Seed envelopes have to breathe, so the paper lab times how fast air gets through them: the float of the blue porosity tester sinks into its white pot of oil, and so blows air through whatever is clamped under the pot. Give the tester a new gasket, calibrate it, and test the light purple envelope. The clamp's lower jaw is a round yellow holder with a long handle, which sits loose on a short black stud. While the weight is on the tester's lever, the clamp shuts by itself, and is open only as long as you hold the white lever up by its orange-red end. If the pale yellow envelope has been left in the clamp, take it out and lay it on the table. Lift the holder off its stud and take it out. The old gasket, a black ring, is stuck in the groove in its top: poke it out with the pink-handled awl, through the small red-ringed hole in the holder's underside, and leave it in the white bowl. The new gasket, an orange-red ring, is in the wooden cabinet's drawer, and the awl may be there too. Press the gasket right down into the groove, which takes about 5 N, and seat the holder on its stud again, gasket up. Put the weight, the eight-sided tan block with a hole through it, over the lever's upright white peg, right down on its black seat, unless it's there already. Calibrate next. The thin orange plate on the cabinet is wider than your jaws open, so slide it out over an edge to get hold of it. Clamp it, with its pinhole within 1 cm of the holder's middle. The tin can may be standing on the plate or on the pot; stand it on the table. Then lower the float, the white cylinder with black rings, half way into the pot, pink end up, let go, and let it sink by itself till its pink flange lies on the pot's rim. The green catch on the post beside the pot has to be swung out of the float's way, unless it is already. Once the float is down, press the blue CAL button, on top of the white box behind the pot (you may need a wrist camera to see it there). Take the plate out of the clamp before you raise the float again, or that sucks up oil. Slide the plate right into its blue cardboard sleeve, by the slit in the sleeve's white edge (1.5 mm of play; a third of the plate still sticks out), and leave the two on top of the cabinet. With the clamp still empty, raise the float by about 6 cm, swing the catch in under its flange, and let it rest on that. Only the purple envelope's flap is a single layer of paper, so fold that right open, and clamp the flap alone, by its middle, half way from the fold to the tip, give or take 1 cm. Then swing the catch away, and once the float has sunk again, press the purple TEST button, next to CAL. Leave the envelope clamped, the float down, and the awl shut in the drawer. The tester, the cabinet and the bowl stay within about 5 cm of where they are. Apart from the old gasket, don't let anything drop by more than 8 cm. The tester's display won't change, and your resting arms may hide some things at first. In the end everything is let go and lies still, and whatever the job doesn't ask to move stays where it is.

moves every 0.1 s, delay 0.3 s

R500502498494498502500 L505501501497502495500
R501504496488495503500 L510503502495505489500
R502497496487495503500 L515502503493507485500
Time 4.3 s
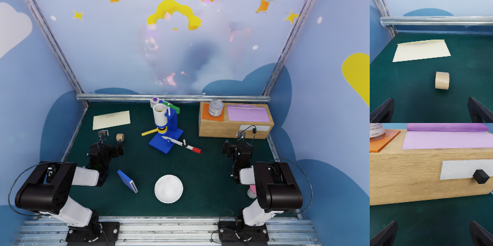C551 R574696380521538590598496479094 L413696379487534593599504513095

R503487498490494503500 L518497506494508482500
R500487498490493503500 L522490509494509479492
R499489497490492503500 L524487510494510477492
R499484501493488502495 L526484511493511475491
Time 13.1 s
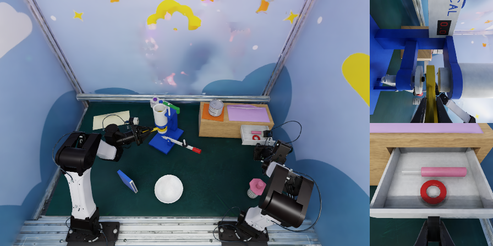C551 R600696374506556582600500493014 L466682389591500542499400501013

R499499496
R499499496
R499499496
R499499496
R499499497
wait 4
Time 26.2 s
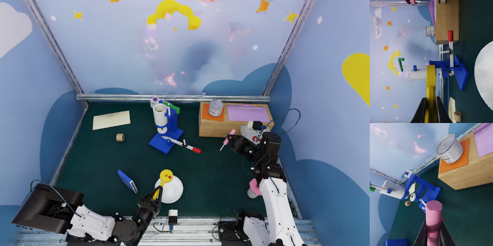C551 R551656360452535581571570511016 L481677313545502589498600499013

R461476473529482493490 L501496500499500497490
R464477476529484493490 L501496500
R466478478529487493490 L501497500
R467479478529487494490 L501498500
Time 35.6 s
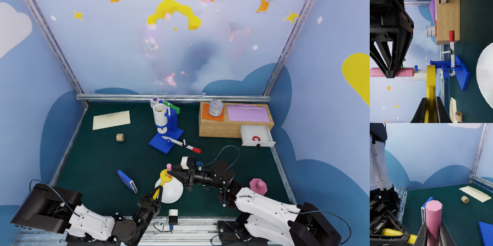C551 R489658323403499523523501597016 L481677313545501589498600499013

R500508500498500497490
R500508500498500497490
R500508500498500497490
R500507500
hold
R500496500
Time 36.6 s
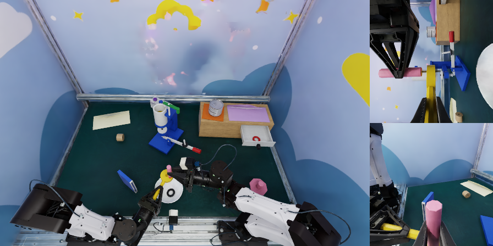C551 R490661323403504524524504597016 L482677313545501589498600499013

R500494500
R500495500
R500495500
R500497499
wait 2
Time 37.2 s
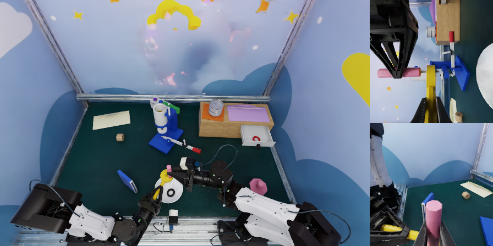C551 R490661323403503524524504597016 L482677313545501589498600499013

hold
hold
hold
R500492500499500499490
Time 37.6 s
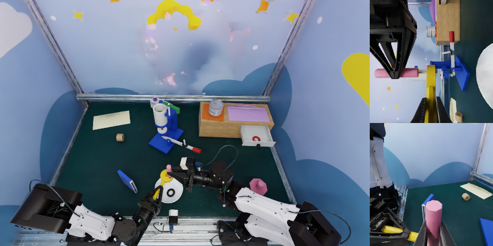C551 R489660322403502523523503597016 L482677313545501589498600499013

R501482500498500498490
R502477502494501498490
R502475505491502498490
R511483510484507499490
R520490514478511500490
R530498517474516502490
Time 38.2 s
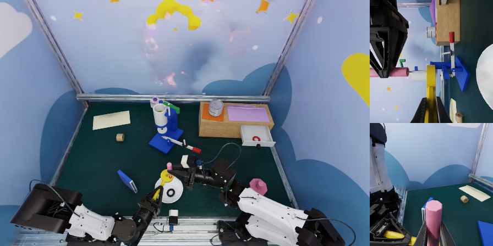C551 R490653322403501524524502597016 L482676313546501589499600499013

R535502520473518503490
R536501518474518504490
R536501517475516504490
R534503515475513504490
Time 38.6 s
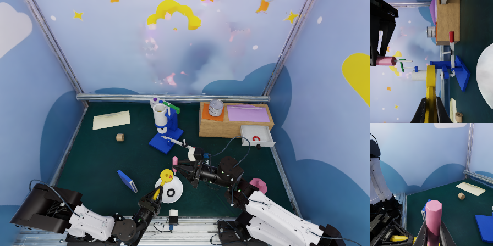C551 R496648324406502533533517593016 L482676313545501589499600499013

R533504514476511504490
R533506517476511505490 L500500500491500481490
R533506518477512505490 L500500500482500461490
R523503512482508504490 L500500500482500462490
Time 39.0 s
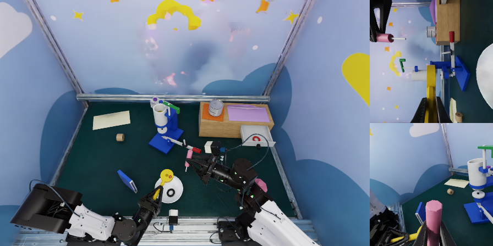C551 R509646330413503550548535581016 L482676313545501589499600499013

R522502513482508505490 L500501500478501454490
R526503515482509505490 L500502500474501448490
R522501514484508505490 L500503500478501456490
R524503516483509505490 L500503500476501452490
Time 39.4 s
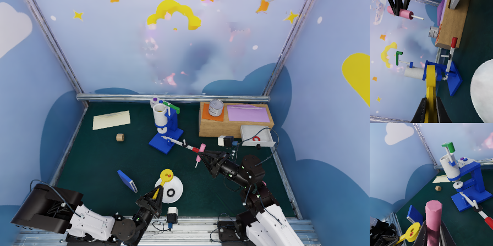C551 R519649336422510561557549566016 L482676313545500589521597489013

R525504517482509506490 L500503500474501447490
R522502515485508505490 L500503500478501455490
R524502516484510505490 L500503500476501452490
R525502516483510506490 L500505500474501448490
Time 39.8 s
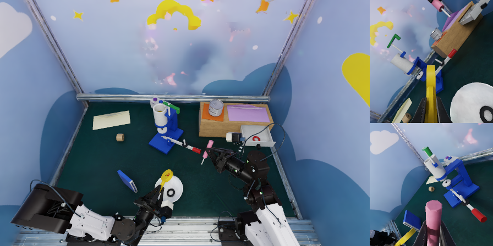C551 R528650342430516569563561549016 L483676313546499589564570468013

R523500515486509505490 L500505500478501456490
R526502517485510506490 L500505500476501452490
R527503517483511507490 L500505500473501447490
R522500514486509506490 L500506499478501456490
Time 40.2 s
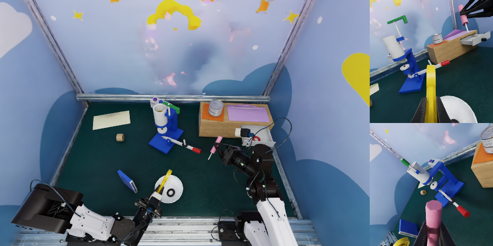C551 R538652349439524576566569531016 L484675312546498589587523456013

R522502513488510505490 L500506499475501452490
R522505512488511503490 L500506500473502446490
R529505515488514502490 L500506500469502438490
R532504518488516501490 L500505500467502433490
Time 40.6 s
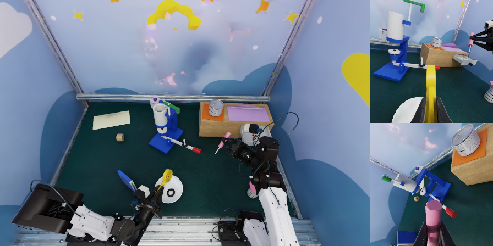C551 R546654355447533578566574513016 L484674312545497589585470457013

R536506520485518502490 L500506500466502431490
R539509520482520504490 L500507500465502431490
R537506518483519505490 L511508510474500449490
R533506514484517505490 L523509520484498469490
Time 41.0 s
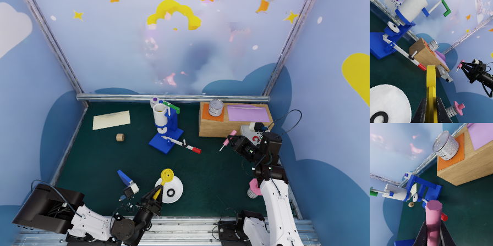C551 R554657360457541580565576496016 L484672312543496590549417473013

R528506510485515505490 L533510527492496485490
R521505506488512504490 L529511519496500494490
R520505506488512504490 L528513519497500499490
R520506506488512505490 L528515522498499502490
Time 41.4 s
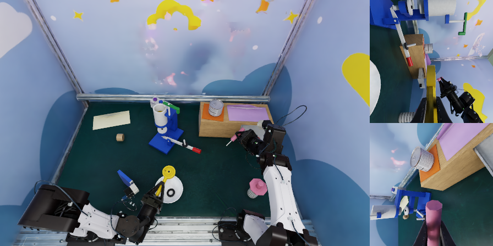C551 R564660366470553579560575473016 L486672317538497593500400496013

R524506508487514505490 L533518529498497505490
R520505506489512504490 L527519521498499507490
R520505505488513504490 L525518522499497507490
R522506506486514505490 L524517526499495506490
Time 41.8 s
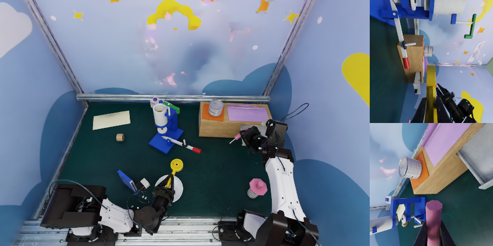C551 R569661369475559577556573461016 L493673324533497594494400499013

R523507506486514505490 L525517530499493505490
R527510507483517506490 L514515520500496506490
R529513506481519506490 L504514507500498506490
R532513508479521507490 L499514500500500507490
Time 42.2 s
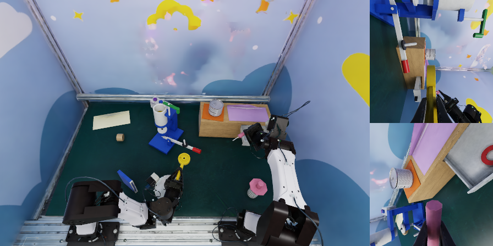C551 R574663371482566573549570448016 L502675332527498596494400499013

R533515507477522507490 L499512499500500507490
R533516504476522507490 L499512500500500507490
R532516502476522507490 L499513500500500507490
R531517499475523507490 L499513500499501507490
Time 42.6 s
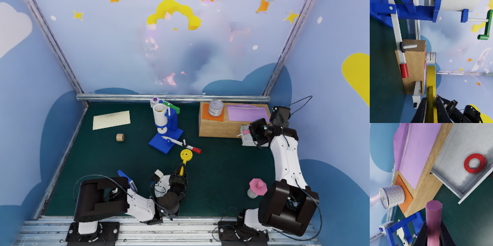C551 R583666377490577563535562430016 L505676337522497597494400499013

R530518498474523508490 L499513500499501507490
R529518497474523508490 L499512499499501506490
R529518496474523507490 L499510499500500505490
R529518501478520505490 L500507499500500504490
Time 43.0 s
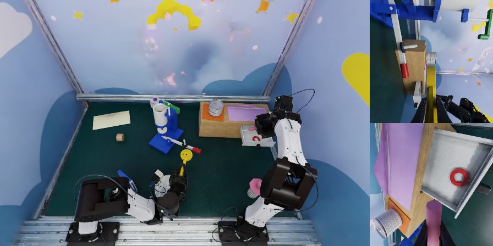C551 R592669382496587549517549414016 L505676337522498597495400499013

R529517507483517504490 L500503500
R524516506486513503490
R513526506488508502490
R503534505488505502490
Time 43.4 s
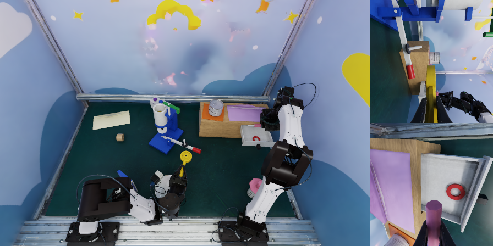C551 R600671388500594535501535406016 L505679337522499597499400499013

R498535503489503502490
R498534503490502501490
R499529501493502501490
R501526500495502501490
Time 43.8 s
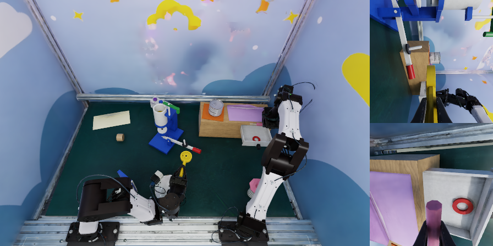C551 R606677393501596528493528404016 L505679337522499597500400499013

R502526498494502501490
R502525496493502501490
R501524494493502501490
R499523491493502502490
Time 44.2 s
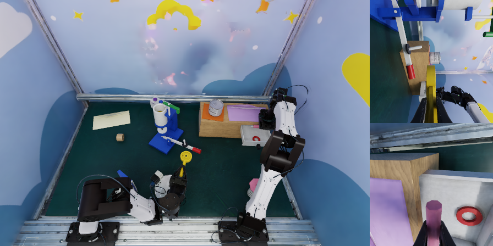C551 R605685396501597524493524403016 L505679337522499597500400499013

R498522489492502502490
R498520489492502502490
R498518490493502502490
R500517490493500501490
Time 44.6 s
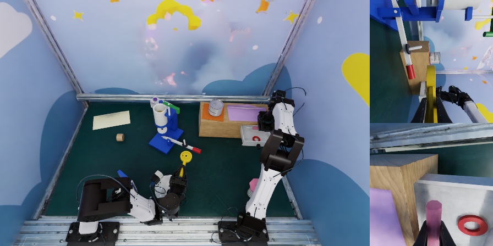C551 R606689396501597523493523403016 L505679337522499597500400499013

R502515489493498501490
R502512490494499500490
R502512490494499501490
R501512490493500501490
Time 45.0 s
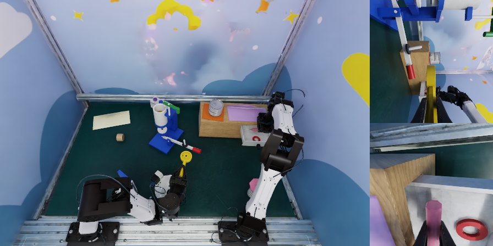C551 R606691396500598522493522403016 L505679337522499597500400499013

R501511490493500501490
R501510490494500501490
R501511490494500501490
R501510491494500501490
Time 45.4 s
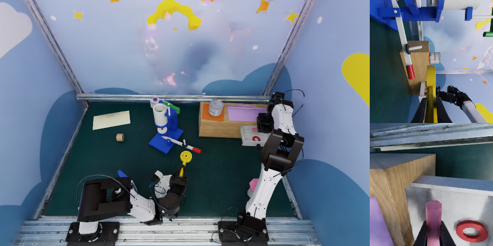C551 R606691396500598522494522403016 L505679337522499597500400499013

R500509492494500501490
R500505494496500501490
R500499498
R501496501
R501496501
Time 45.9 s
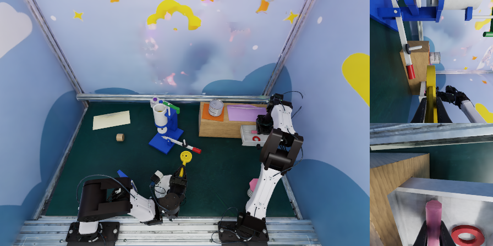C551 R605694394500598518494518402016 L505679337522499597500400499013

R502497502
R502498502
R501498502
hold
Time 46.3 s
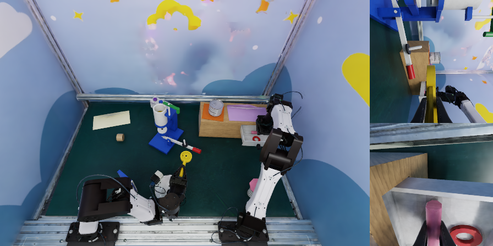C551 R605694393499599516494516401016 L505679337522499597500400499013

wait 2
R500500500500500500514
R500500500500500500510
R500500500500500500509
hold
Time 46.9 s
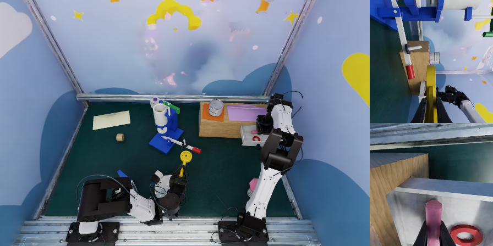C551 R605694394499599517494516402016 L505679337522499597500400499013

hold
hold
R492484489500500502500
R483469477499499504500
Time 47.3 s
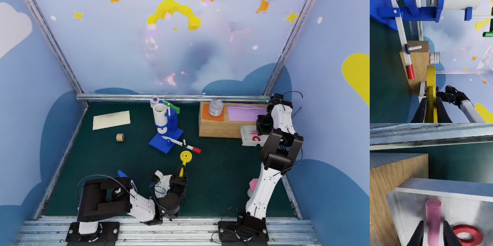C551 R605694394499599517494516402026 L505679337522499597500400499013

R480460477502498504500
R479452480505498504500
R483465487505476498507
R487482491503455493507
R490494494502437488511
R491497496502428486507
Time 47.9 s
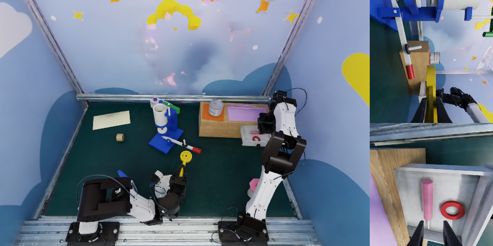C551 R603685390498598518495518402026 L505679337522499597500400499013

R492497497503423484511
R492497497503421484508
R492497497503420483511
R492496497504419483508
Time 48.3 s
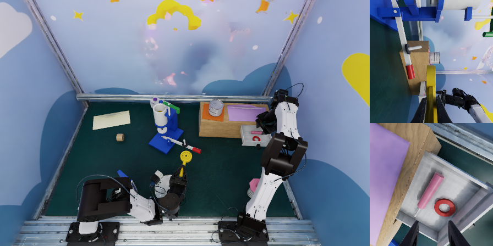C551 R602682388499598518541517410039 L505679337522499597500400499013

R493500495502441487500
R494503494501463491500
R496502494502482494500
R497500496503491496500
